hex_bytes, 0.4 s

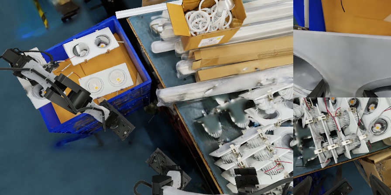R 355 729 -158, 49 87 9, 18 0 -98, 91. L -541 940 290, -37 93 6, 51 26 -82, 47. Camera 1056, 0 98 20, 100 0 0

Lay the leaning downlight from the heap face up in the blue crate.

8008008008008008000009078B6AA580F814804F89
